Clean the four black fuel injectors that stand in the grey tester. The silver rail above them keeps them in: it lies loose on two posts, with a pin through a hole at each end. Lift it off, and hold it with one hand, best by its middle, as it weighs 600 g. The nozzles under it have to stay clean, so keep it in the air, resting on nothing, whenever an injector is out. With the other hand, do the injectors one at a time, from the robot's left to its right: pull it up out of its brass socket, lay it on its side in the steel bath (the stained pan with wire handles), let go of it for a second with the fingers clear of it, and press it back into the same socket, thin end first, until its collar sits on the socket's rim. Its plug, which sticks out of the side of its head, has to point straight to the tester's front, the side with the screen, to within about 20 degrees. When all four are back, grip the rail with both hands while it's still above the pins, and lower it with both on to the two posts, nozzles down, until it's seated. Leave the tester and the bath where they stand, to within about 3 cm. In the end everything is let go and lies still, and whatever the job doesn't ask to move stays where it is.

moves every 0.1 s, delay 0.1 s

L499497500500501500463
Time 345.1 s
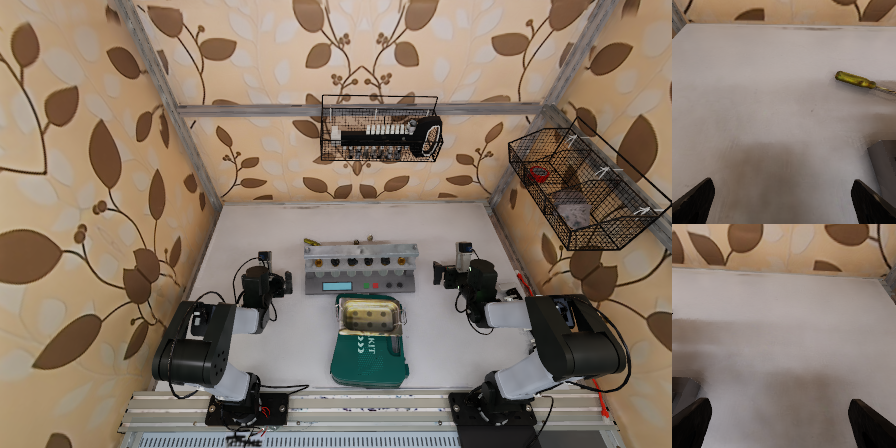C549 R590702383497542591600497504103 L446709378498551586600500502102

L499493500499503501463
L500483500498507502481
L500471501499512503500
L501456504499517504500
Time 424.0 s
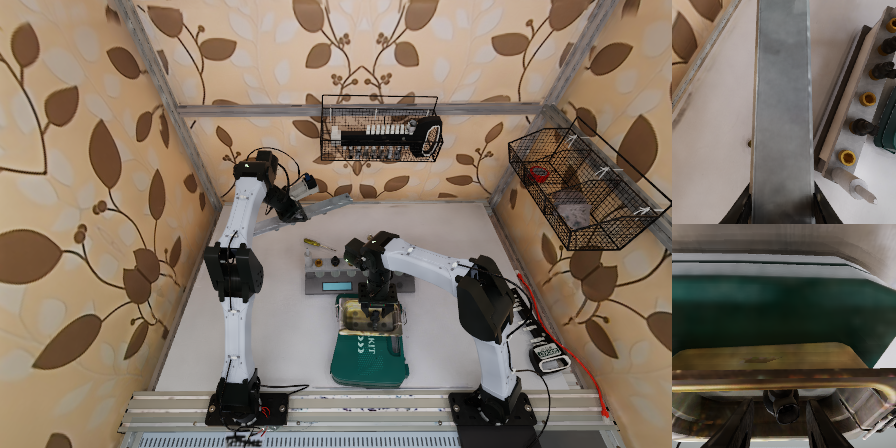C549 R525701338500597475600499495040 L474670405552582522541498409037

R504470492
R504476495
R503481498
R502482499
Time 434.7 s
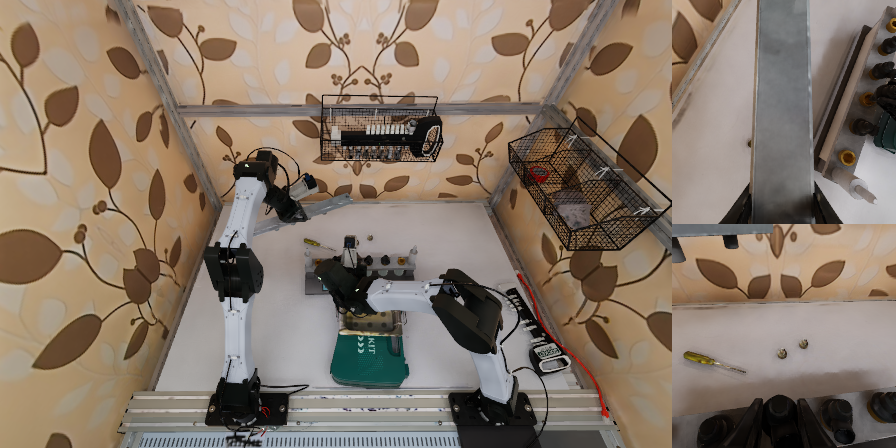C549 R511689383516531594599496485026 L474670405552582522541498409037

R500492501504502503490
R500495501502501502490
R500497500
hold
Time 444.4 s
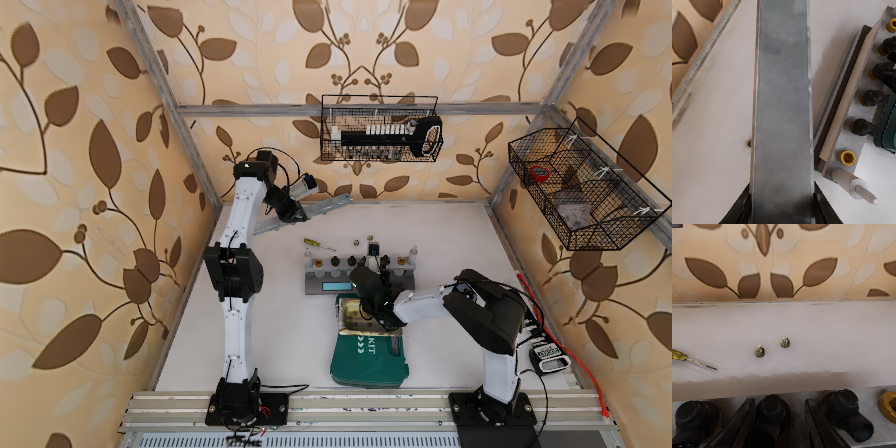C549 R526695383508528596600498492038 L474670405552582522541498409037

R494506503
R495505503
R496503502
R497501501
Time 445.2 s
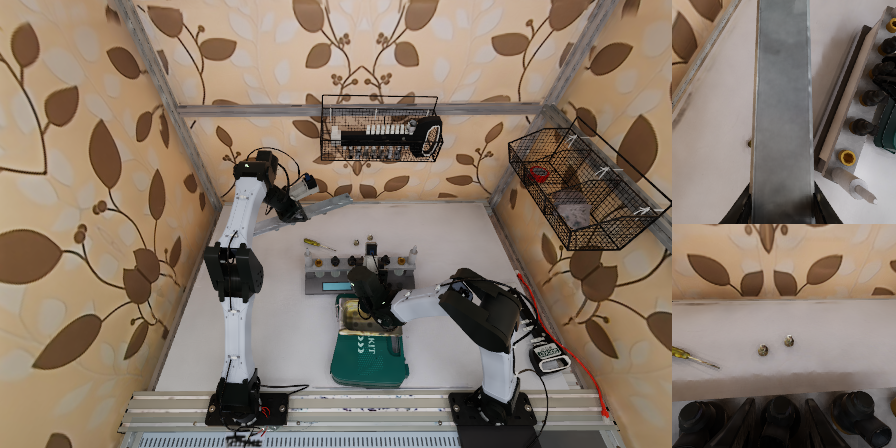C549 R524697384507528596600498493038 L474670405552582522541498409037

hold
R500500500500500500462
R500500500500500500462
R500500500500500500475
R500500500500500501475
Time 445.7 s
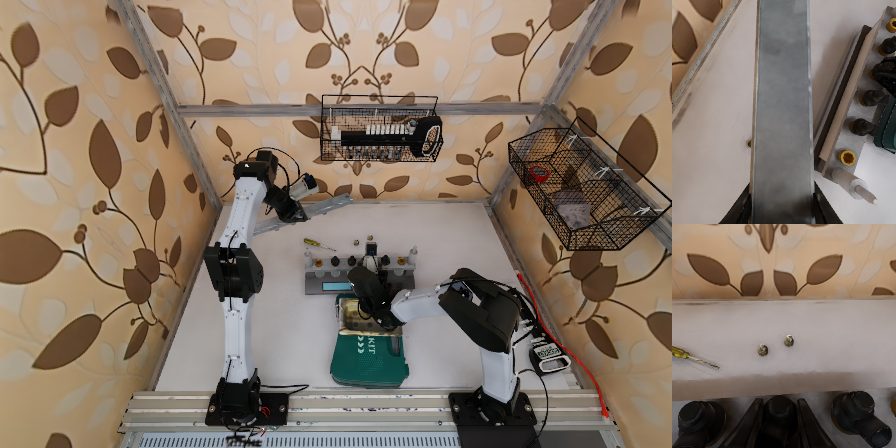C549 R524697384507528596600498493026 L474670405552582522541498409037

R500500500500500501475
R499492501502501503490
R498483503505501506490
R497470505508502509490
R497456507511503513490
R497442507511503513490
R497429507512504513490
R497430506508502509490
R498435504505501506490
R499454502500499502490
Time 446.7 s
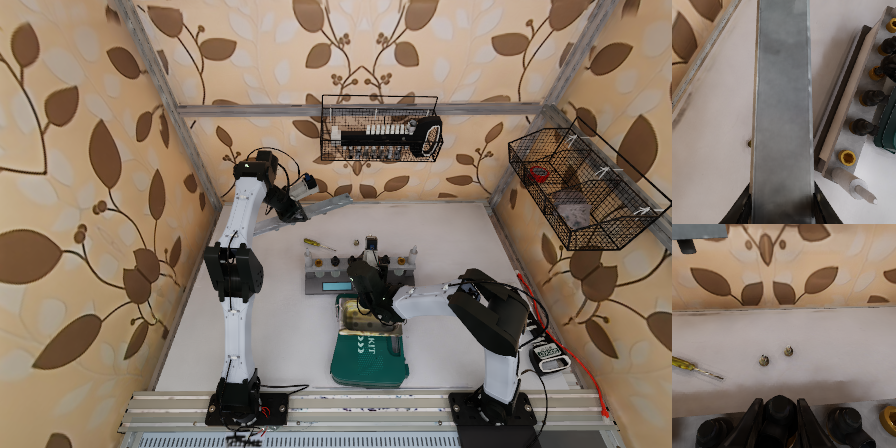C549 R523684385507524597600503492026 L474670405552582522541498409037

R504482496494498495490
R506500494493499493490
R506502495495499495490
R505496496
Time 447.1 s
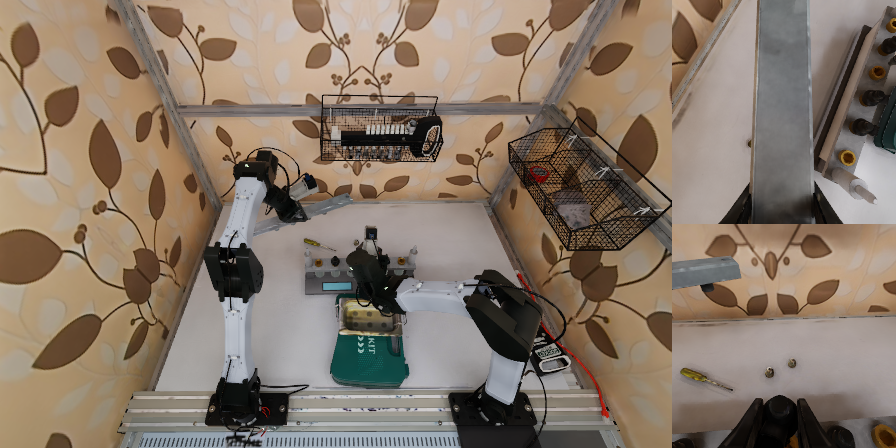C549 R523681385507528596600498494026 L474670405552582522541498409037

R504492497
R504490498
R504490498
R504490498
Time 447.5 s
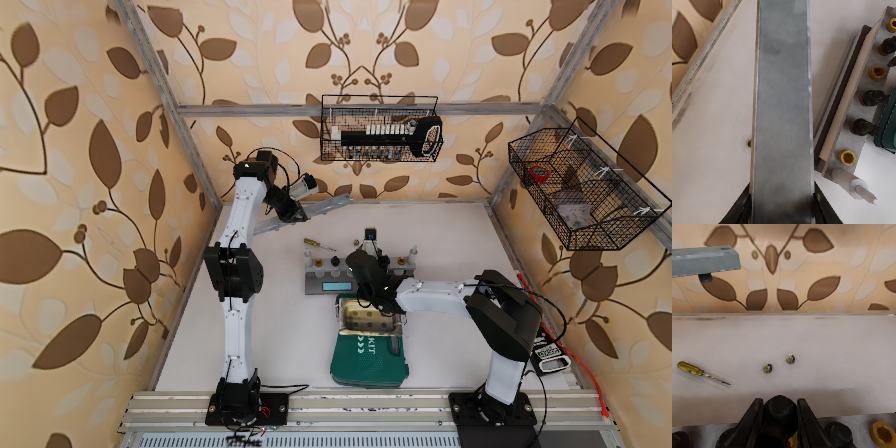C549 R523682385506529595600497494026 L474670405552582522541498409037

R503491499
R502495499
hold
R501503500
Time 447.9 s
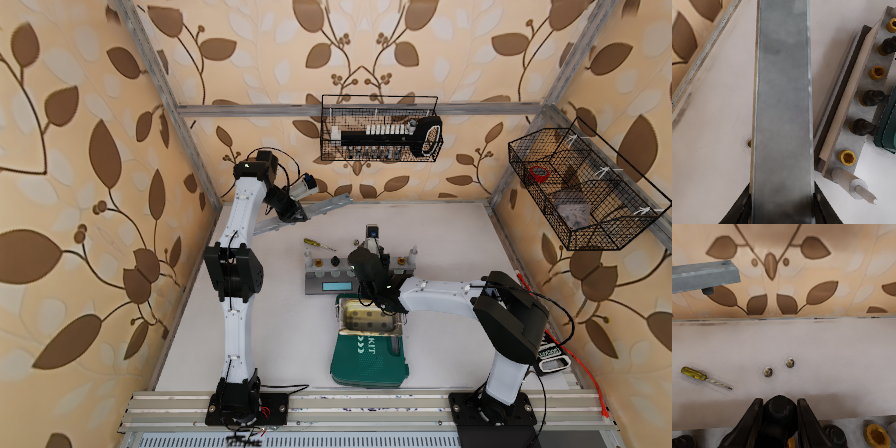C549 R523679384506528596600499494026 L474670405552582522541498409037

R501503500
R501502500
R501502500
R501502500
R501502499
R501502499
R500502499
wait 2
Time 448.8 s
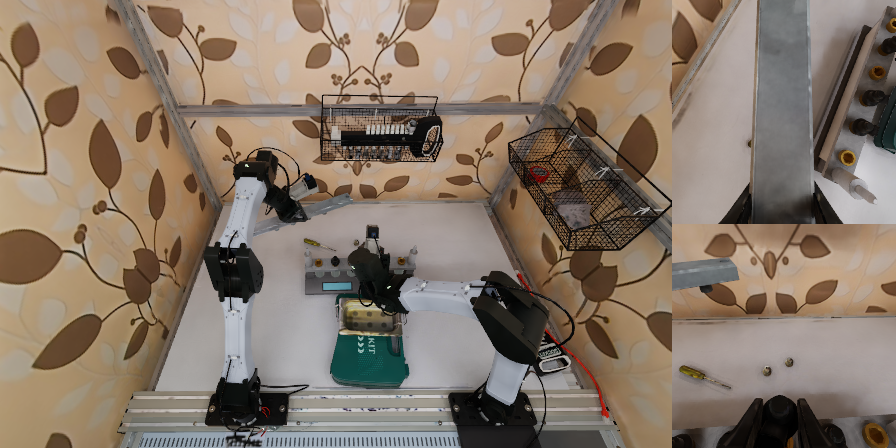C549 R524679384506528596600498494026 L474670405552582522541498409037

hold
R499502496497500500490
R498502493494500500490
R498503486487500501490
R497500481482500503490
R495497475478500505490
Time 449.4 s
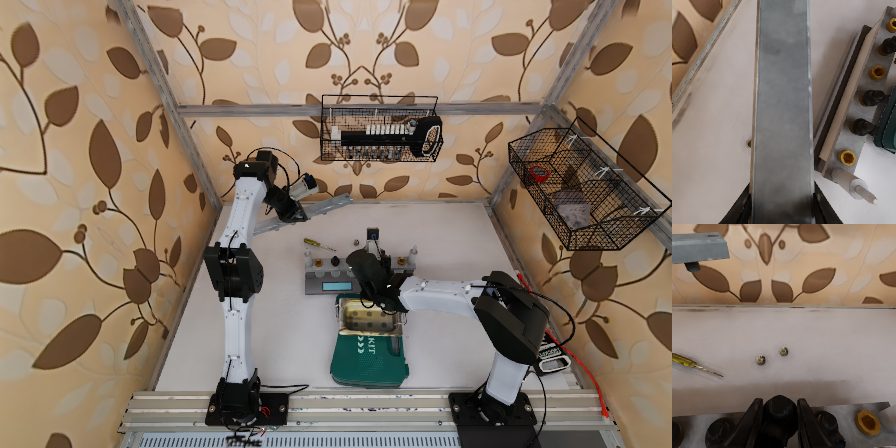C549 R525682382509538592600495493026 L474670405552582522541498409037

R496500469475500505490
R499508466471500504490
R501513464469500502490
R503514463468501502490
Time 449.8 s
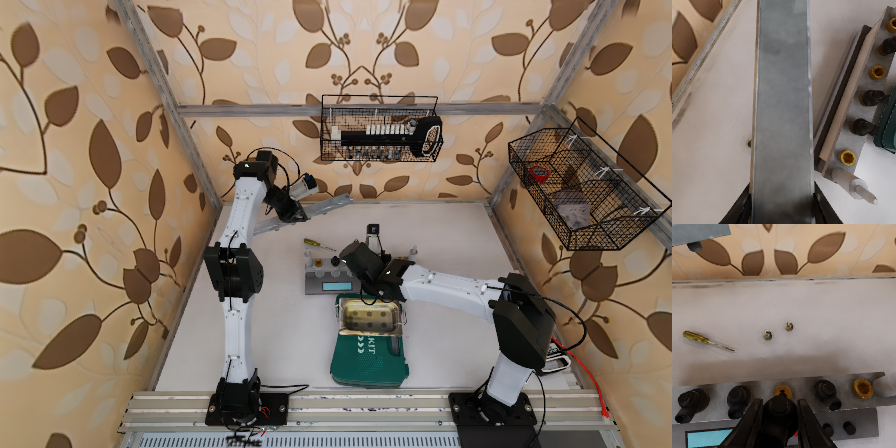C549 R523681375506558581600499493026 L474670405552582522541498409037

R503514463468501502490
R504516462468501501490
R505519462467501500490
R504521463466501499490
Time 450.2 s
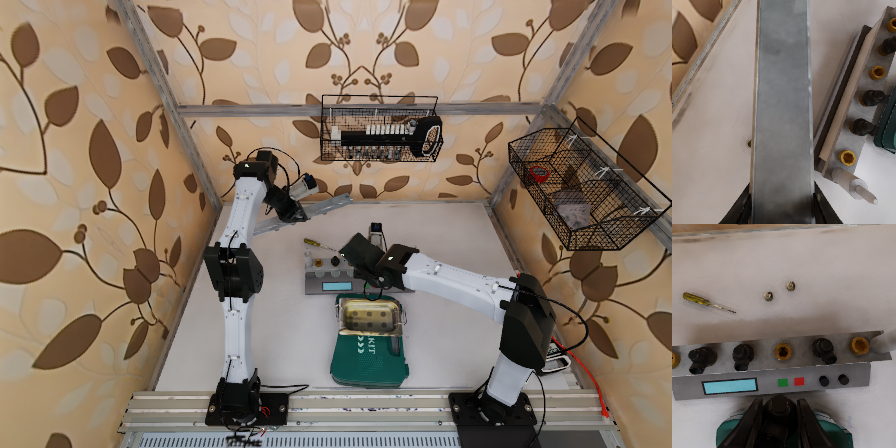C549 R523681366502578563600502494026 L474670405552582522541498409037

R503522462466501499490
R504521462466501499490
R505519461466501499490
R504516461466501499490
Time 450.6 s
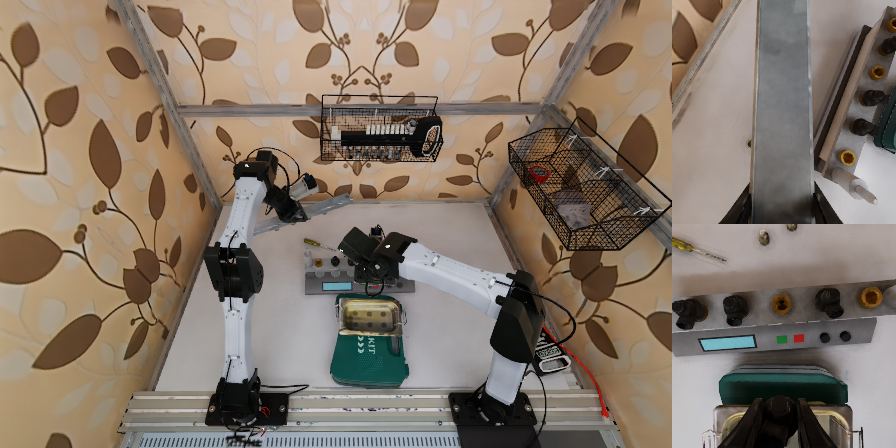C549 R523684358501592538600501493026 L474670405552582522541498409037

R503515461466501500490
R503515460466500500490
R503514459466500500490
R503512460467500500490
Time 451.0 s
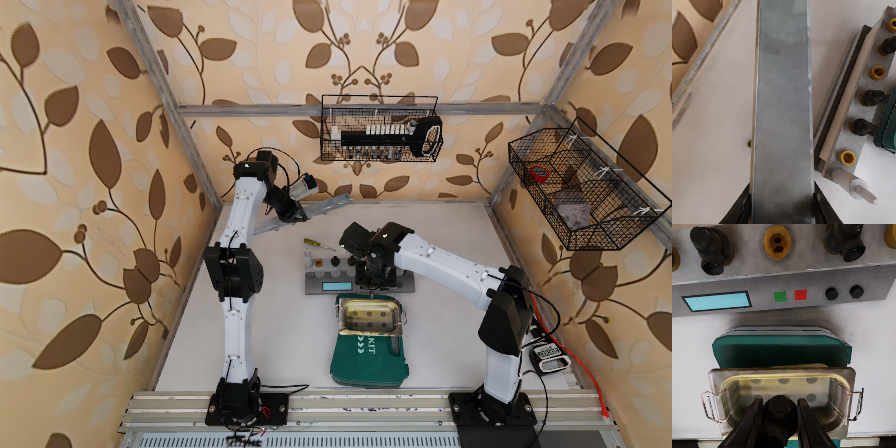C549 R523687349499599511600502492026 L474670405552582522541498409037

R502510463470500499490
R502507467474499499490
R502507472478499499490
R503507477481499499490
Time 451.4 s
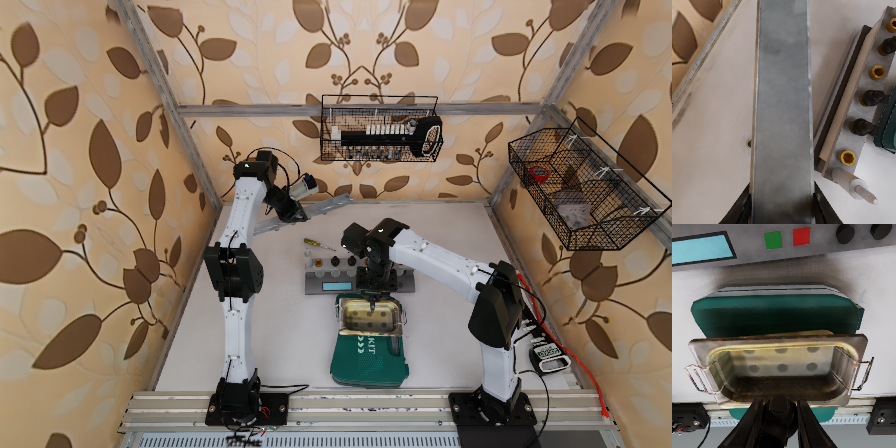C549 R523689342497599490600502491026 L474670405552582522541498409037

R503508481484499499490
R502509483485499499490
R502507485487498498490
R503510486489498497490
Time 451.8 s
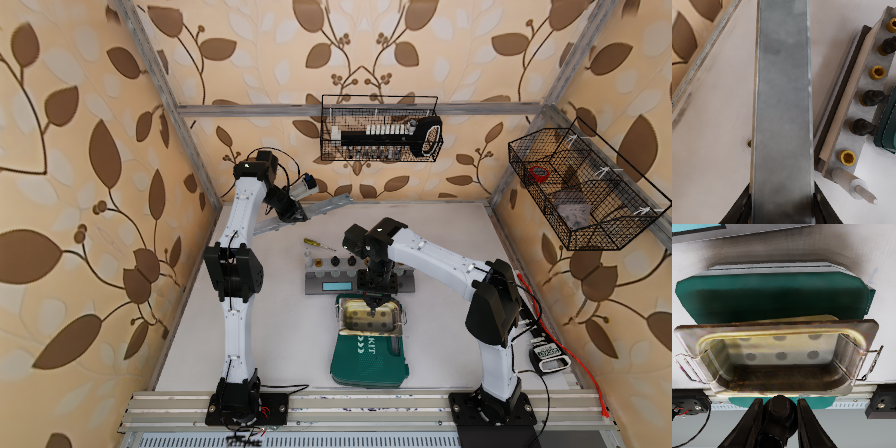C549 R523690339496598481600502490026 L474670405552582522541498409037

R504511488490498497490
R504510489492499497490
R504509490492499497490
R504508491493499497490
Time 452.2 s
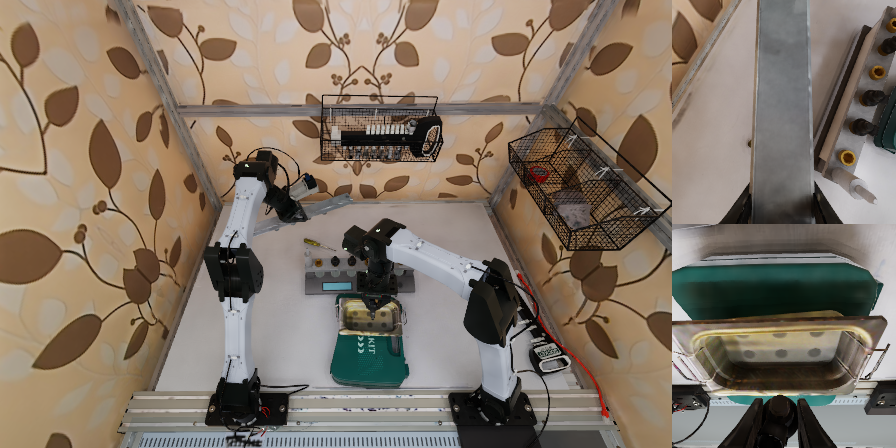C549 R523692338497598479600502491026 L474670405552582522541498409037

R503507492493499497490
R503507492493499497490
R504507492493499497490
R504506493494499497490
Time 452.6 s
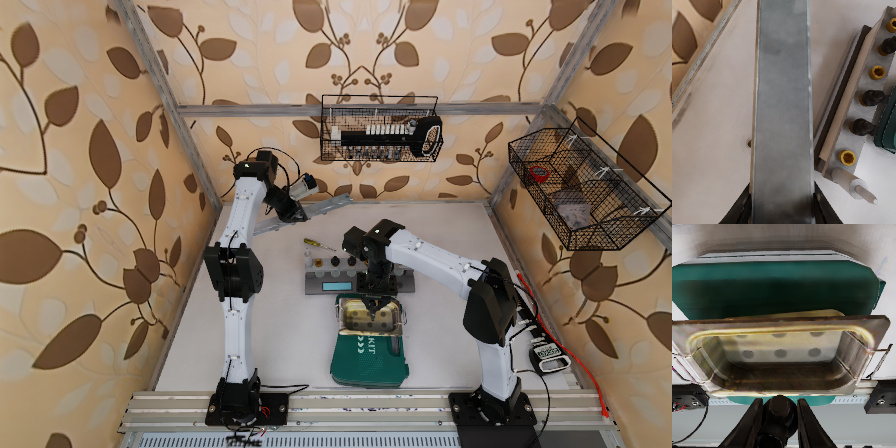C549 R523693338497597477600501491026 L474670405552582522541498409037

R504502494496499498490
R503500496
R502499497
hold
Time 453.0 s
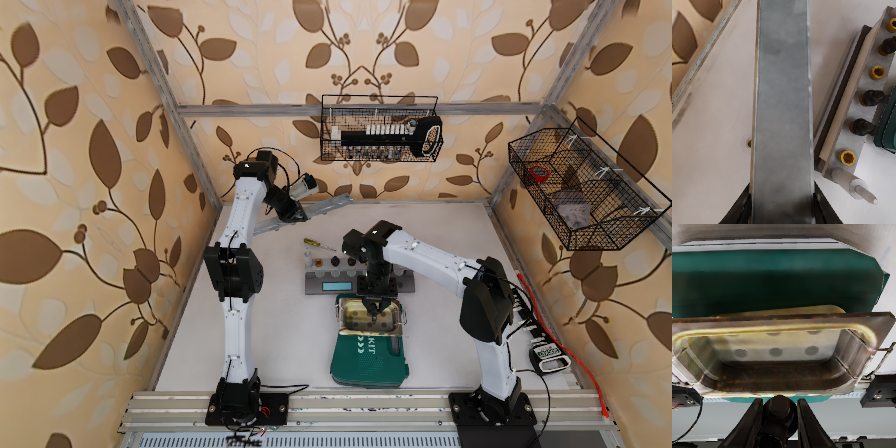C549 R524693336499596473600499492026 L474670405552582522541498409037

hold
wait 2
R501503502
R502507503500499500490
R504514506500498500490
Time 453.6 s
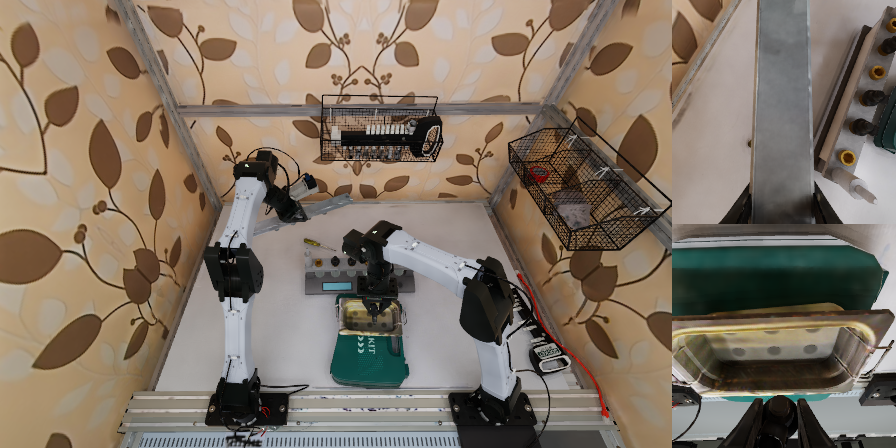C549 R525694336500596472600498492026 L474670405552582522541498409037

R505521509500497501490
R503526508501497501490
R500526507502498501490
R496522506502498502490
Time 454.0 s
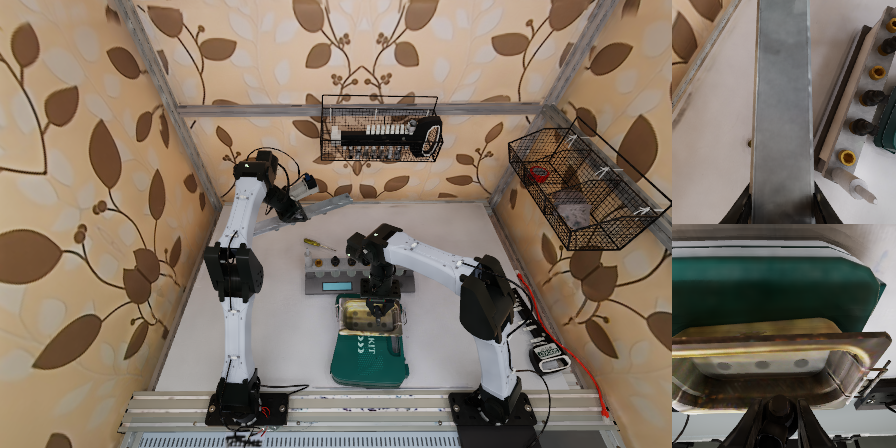C549 R528700337501595470600497494026 L474670405552582522541498409037

R495518506503499502490
R494515505503499502490
R495514502
R495513502
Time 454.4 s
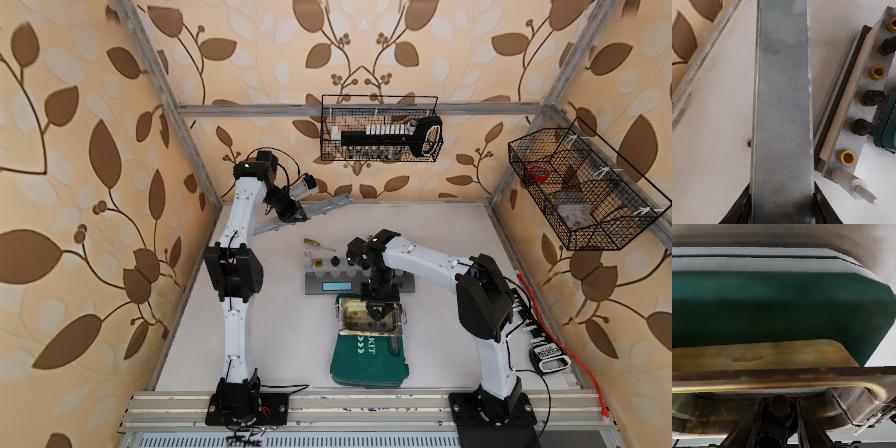C549 R527704337500596471600498494026 L474670405552582522541498409037

R496512502
R495510500
R495510499
R495508499
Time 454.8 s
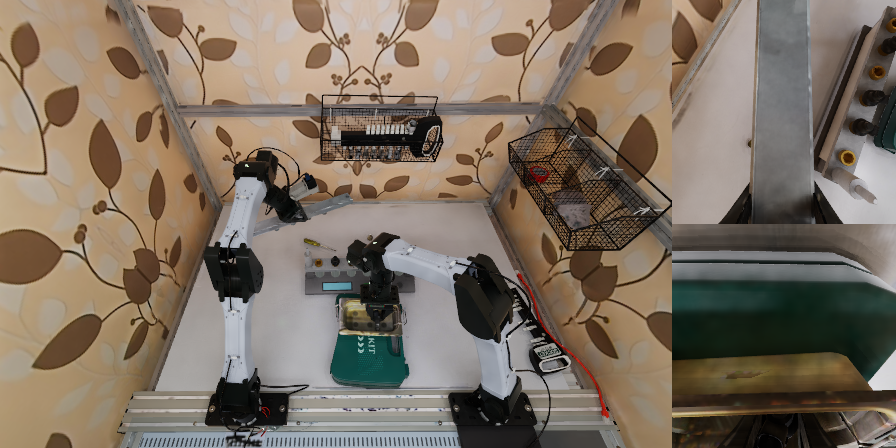C549 R527707337500596471600498494026 L474670405552582522541498409037

R495505499
R495503500
R495503500
R495503500
R495503500
R495503500
R495503500
R495502500501499501515
R495502500502499501515
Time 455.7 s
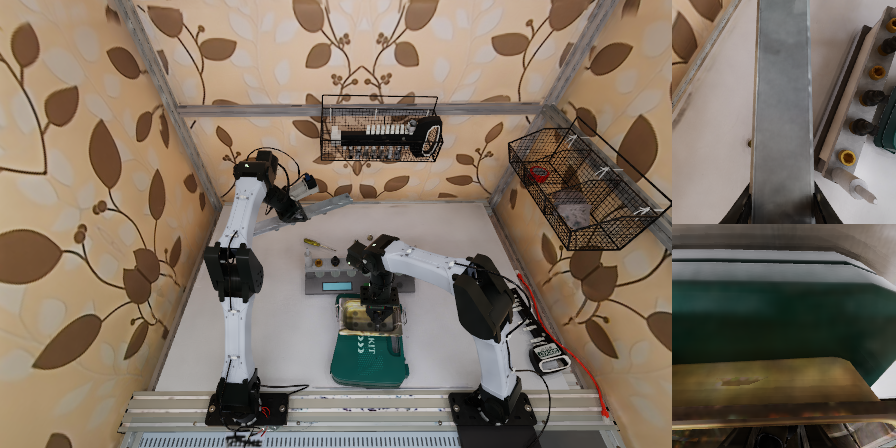C549 R527707337500596471600498495026 L474670405552582522541498409037

R495501500501499501514
R498498501
R502489504
R503481506
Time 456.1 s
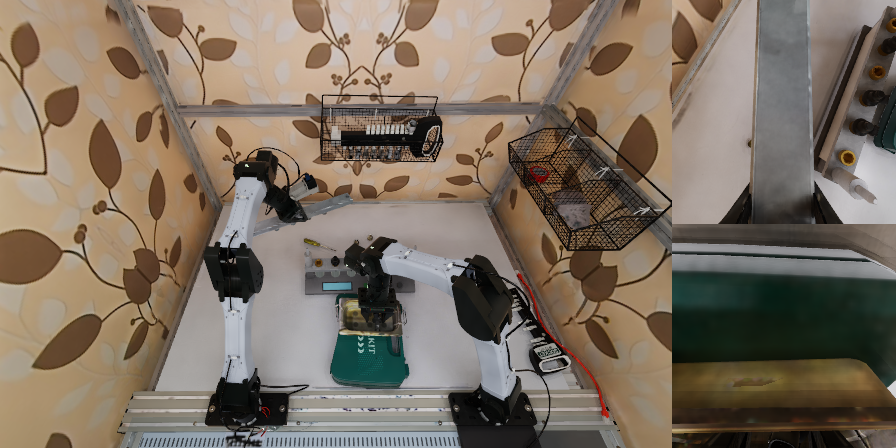C549 R526708336500596473600499497040 L474670405552582522541498409037

R503468504
R503459502
R505460497
R508464494
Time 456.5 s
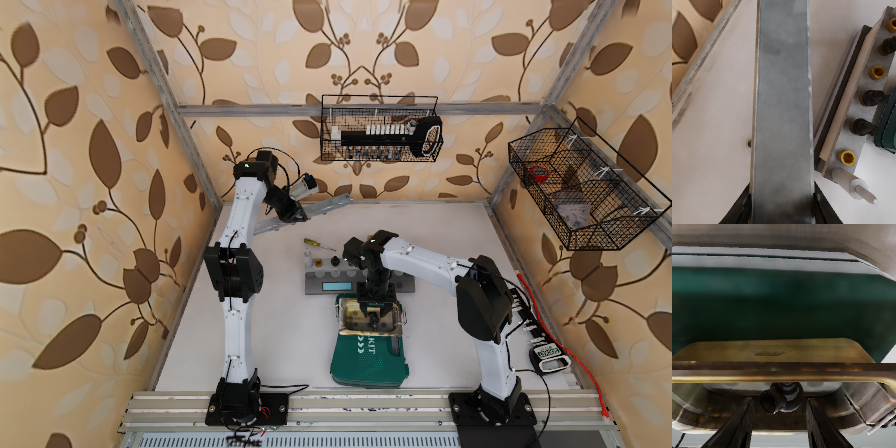C549 R524700337499596474600501497040 L474670405552582522541498409037

R509474493
R507479495
R505482497
R503482499
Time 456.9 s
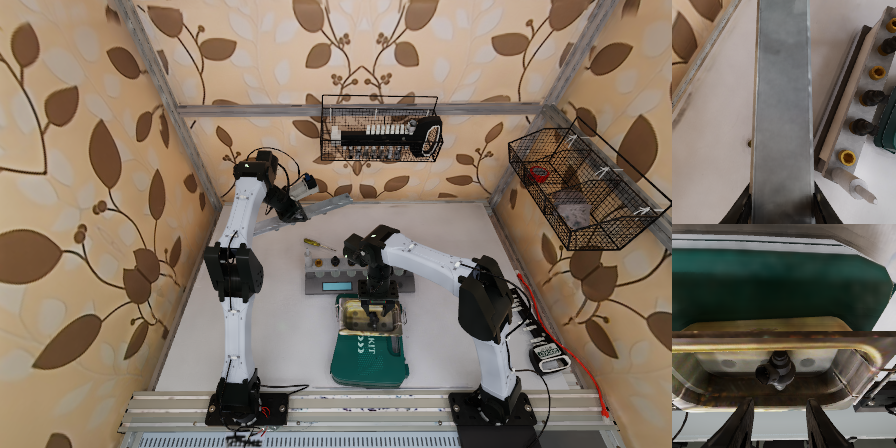C549 R526698336501596471600498497040 L474670405552582522541498409037

R502483500
R502483500
R502486500
R502490499
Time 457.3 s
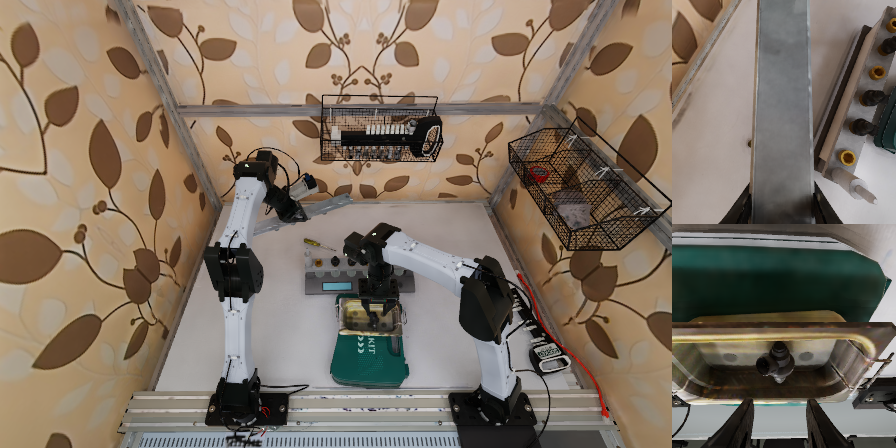C549 R526695336500596472600499496040 L474670405552582522541498409037

R502495500
hold
R500502501
R500502502
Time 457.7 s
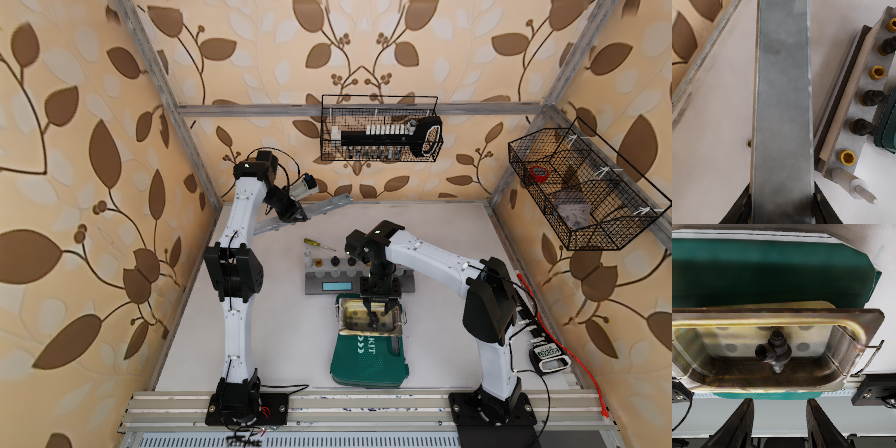C549 R526693335500596472600499496040 L474670405552582522541498409037

R500502502
R500502501
R499502501
R499502501
R499502501
R499502501
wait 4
R499506501500500500505
R498510503499501499505
R498519504
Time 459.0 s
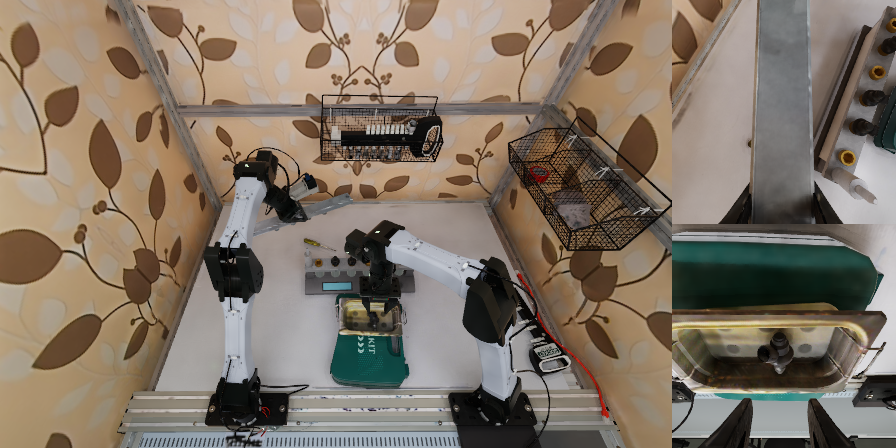C549 R525693336499596473600500496044 L474670405552582522541498409037

R498525504497501499500
R499526502497501498500
R500525501497501498500
R501523500
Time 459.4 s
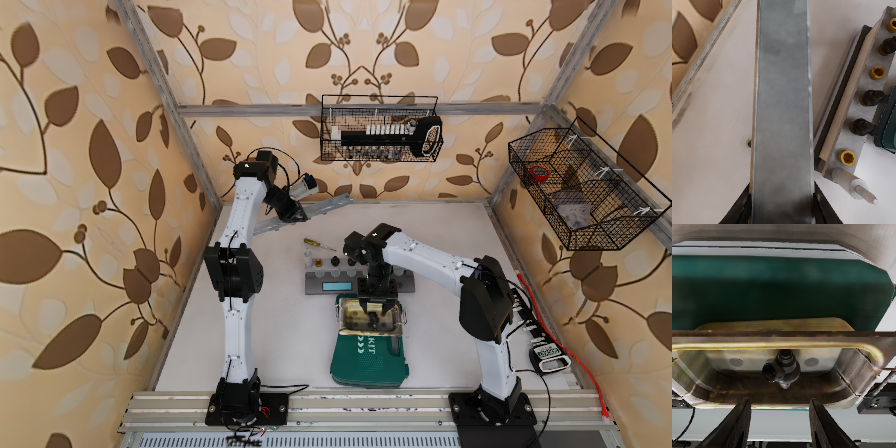C549 R524698337499596472600500495045 L474670405552582522541498409037

R501521499
R502520499
R502519499
R503519499
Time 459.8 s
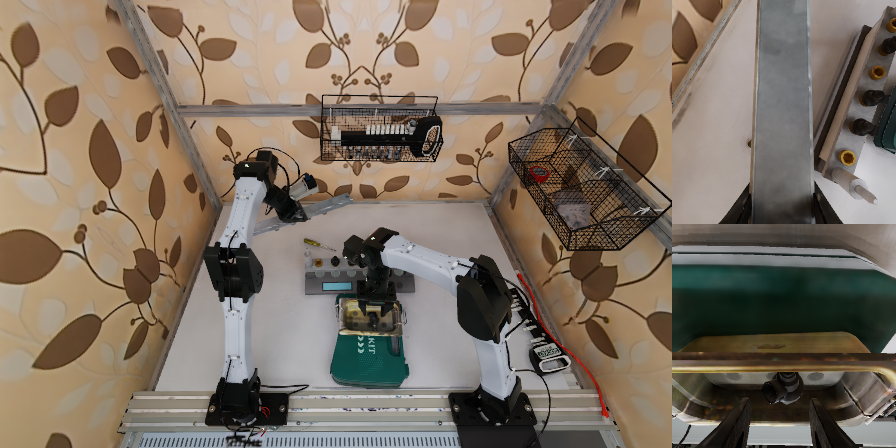C549 R524702337498596473600501495045 L474670405552582522541498409037

R503519498498500498500
R503519498498500498500
R503516498498500498500
R503513498498500498500
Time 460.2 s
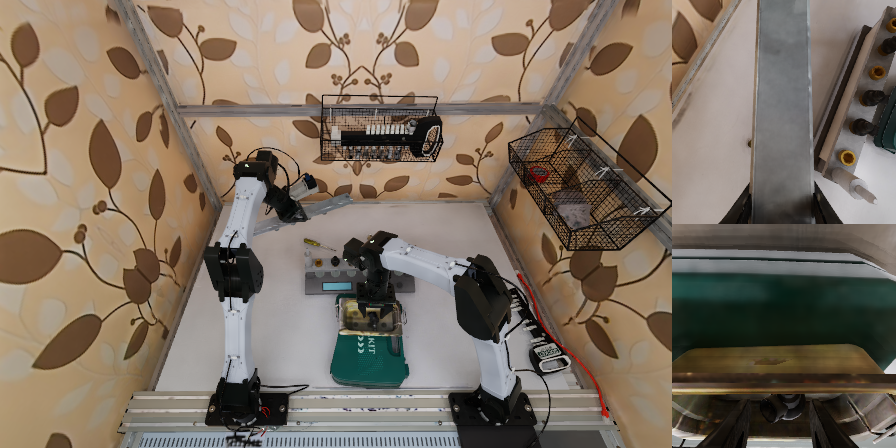C549 R524704337498596473600501495045 L474670405552582522541498409037

R503510498497500498500
R504510497497500497500
R504509497497500497500
R504509497497500497500
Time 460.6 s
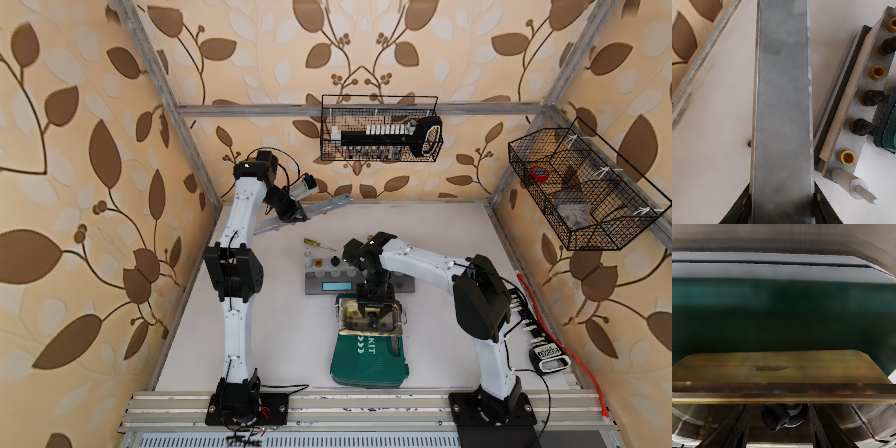C549 R524705337498596473600501495045 L474670405552582522541498409037

R504507497498500498500
R504504498
R503502499
hold
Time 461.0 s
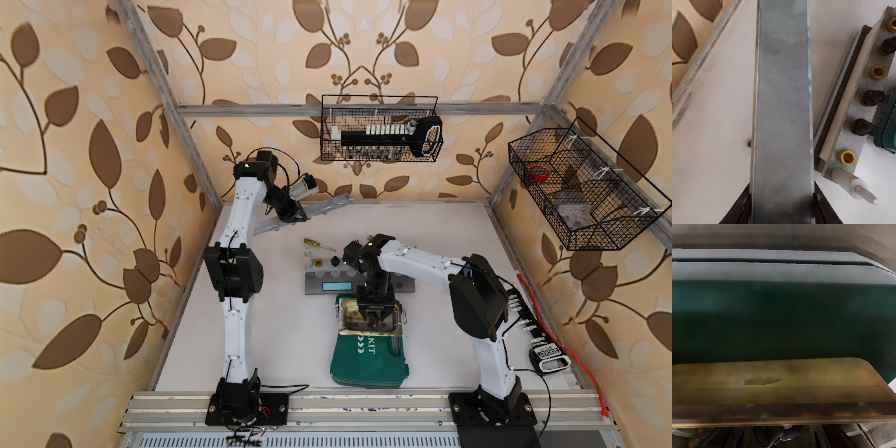C549 R525707337500596471600499495045 L474670405552582522541498409037

hold
R500500499500500500460
R500500499500500500460
R500500499500500500469
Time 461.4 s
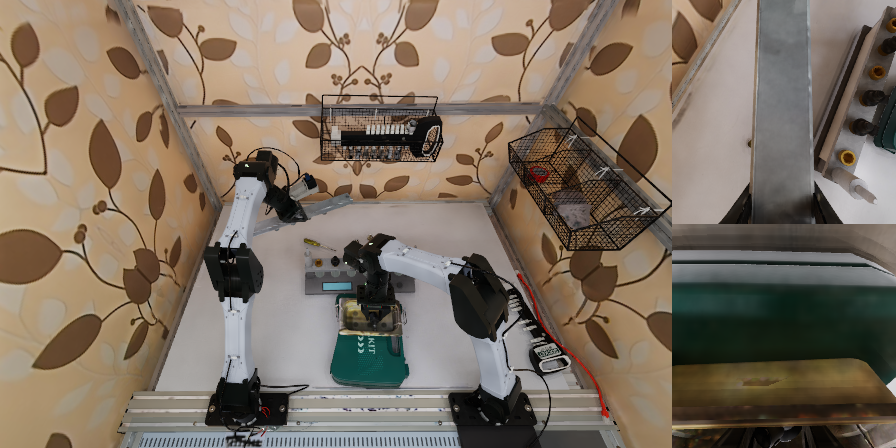C549 R525707337500596471600499495032 L474670405552582522541498409037

R499500500500500500469
R500500500500500500469
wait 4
R499494499
R499489498
R498477498501499500490
R498464498503499500490
R498459505509498502490
R500459509514497502490
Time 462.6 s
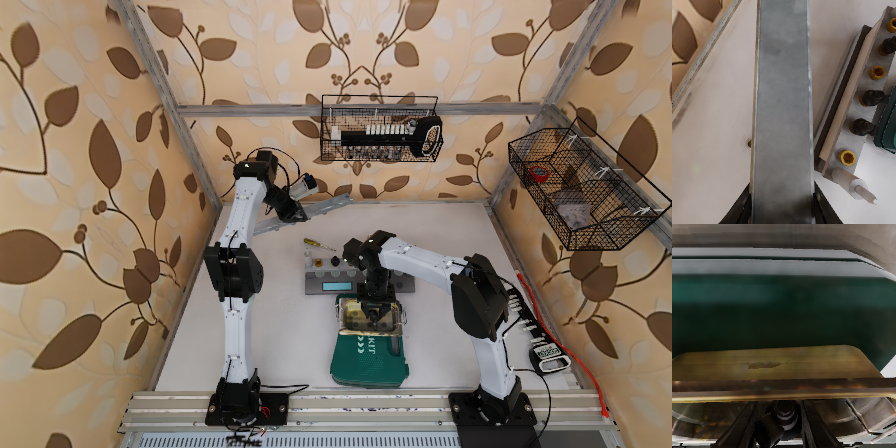C549 R524703338499596471600499495032 L474670405552582522541498409037

R501461514521496503490
R500462522526495504490
R499464527530495505490
R499469530531495505490
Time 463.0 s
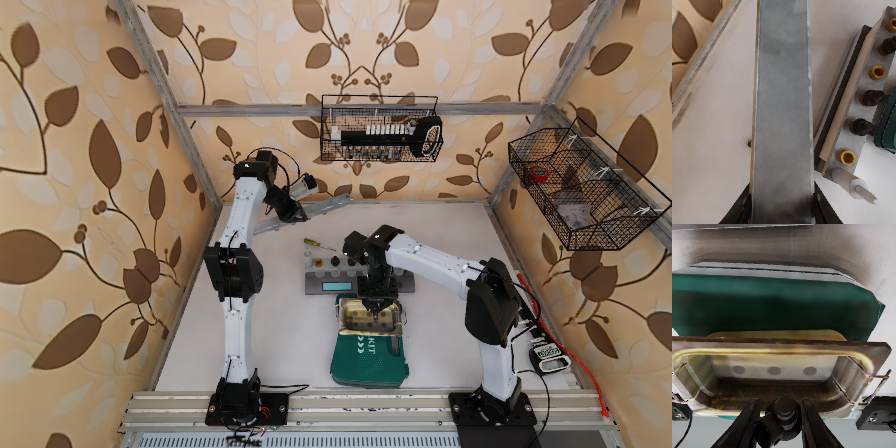C549 R524694341497599489600503499032 L474670405552582522541498409037

R499473531531495504490
R497473533532494504490
R496472535533493505490
R495470536534493505490
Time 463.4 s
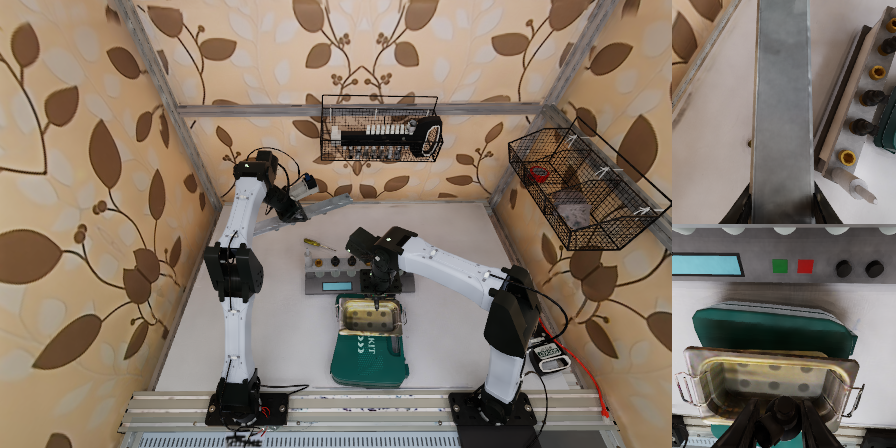C549 R526690347496599512600504504032 L474670405552582522541498409037

R494468537535493506490
R492467538536493507490
R492466538536493507490
R491464539537494507490
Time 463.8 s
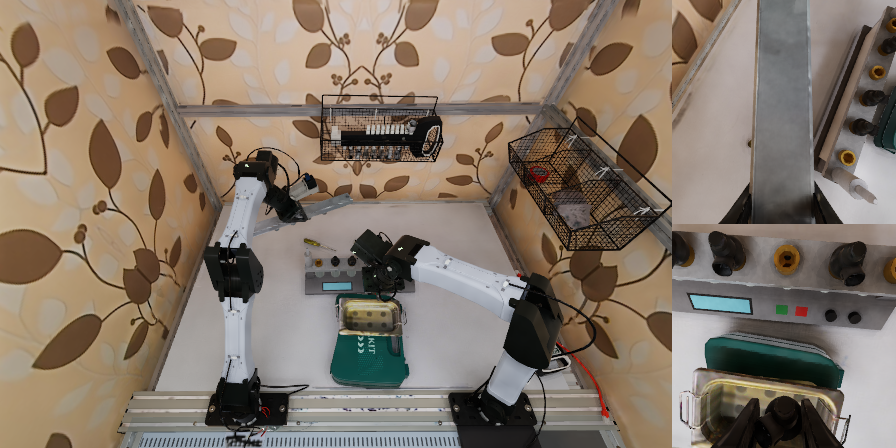C549 R527688354492593536599504512032 L474670405552582522541498409037

R490462540537494508490
R490460541538494508490
R491458541538495509490
R491456542538495509490
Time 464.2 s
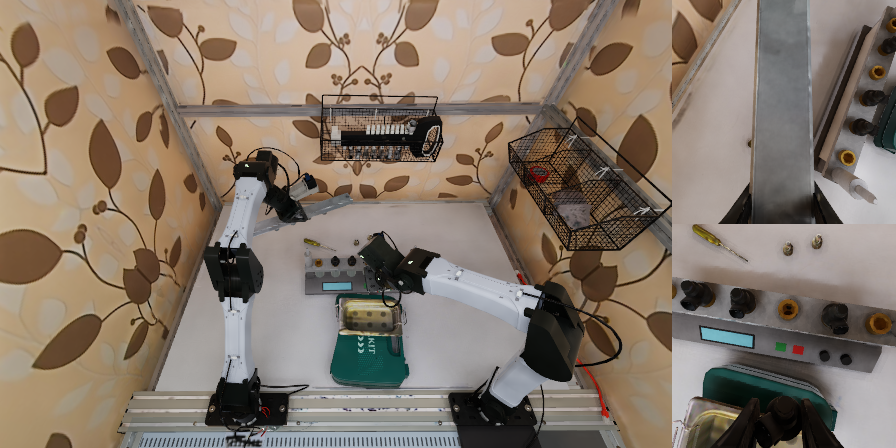C549 R527686362486580558598503520032 L474670405552582522541498409037

R491454542539496510490
R490452542539495510490
R492450541540496511490
R492446541540496512490
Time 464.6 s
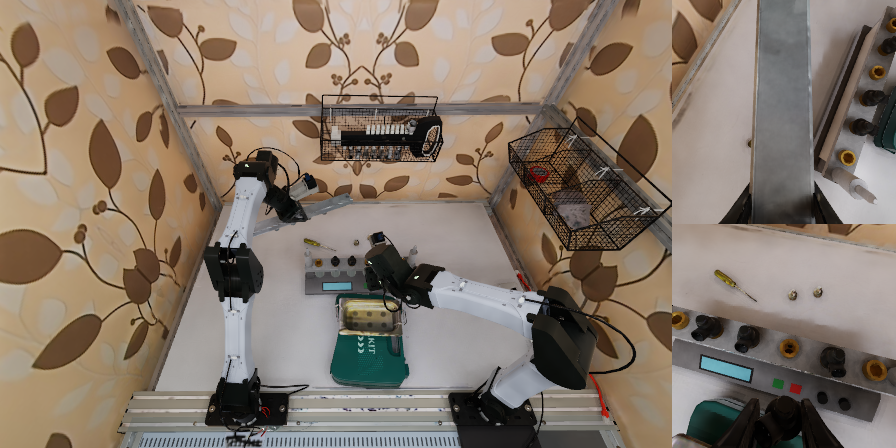C549 R526686369479563574596499528032 L474670405552582522541498409037

R491448538537497512490
R490450536535497512490
R488444530531498514490
R486442523527499515490
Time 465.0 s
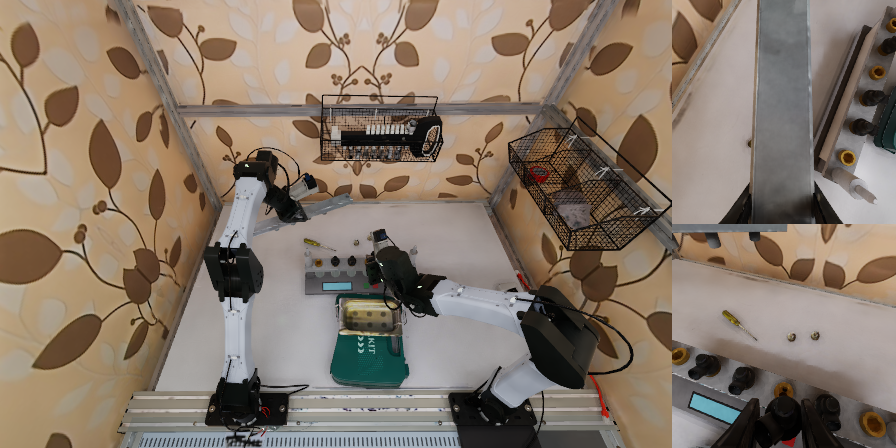C549 R525681378472542586595497532032 L474670405552582522541498409037

R488457520521500513490
R490475519516501511490
R494495517511501508490
R498505513508501506490
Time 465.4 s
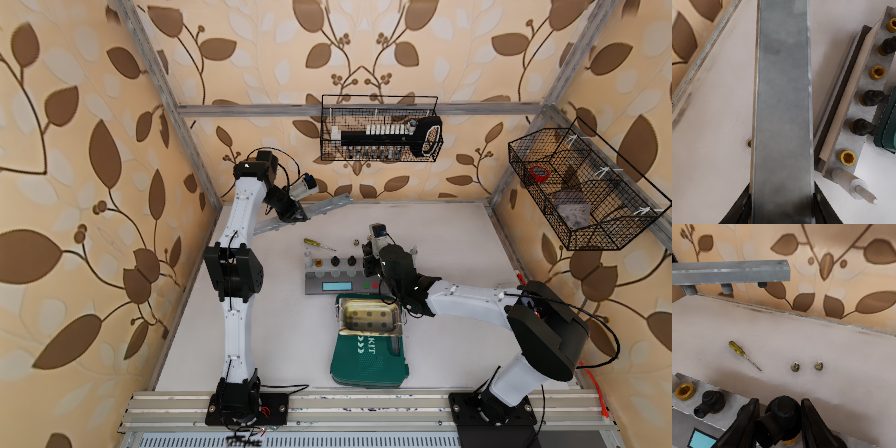C549 R522679382470531590595500532032 L474670405552582522541498409037

R498495509508501506490
R497489506508501506490
R496486504508500506490
R498490503507500504490
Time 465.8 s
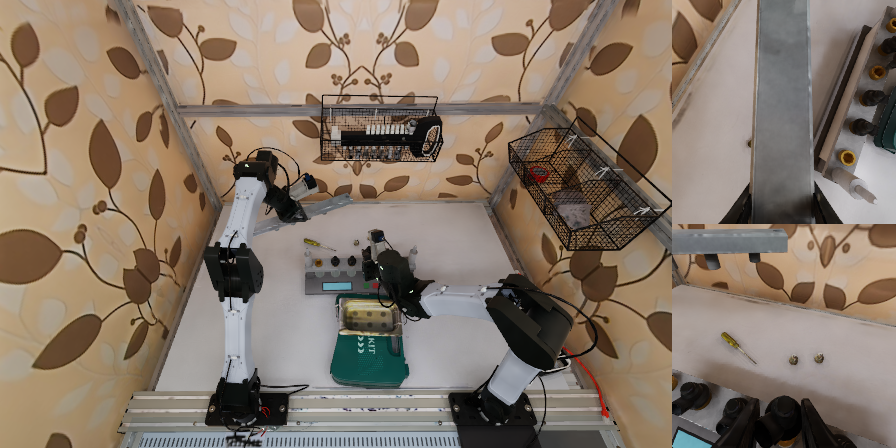C549 R522685383470532590595499532032 L474670405552582522541498409037

R499494503506500503490
R498492503506500503490
R497488503506500504490
R496486504506500504490
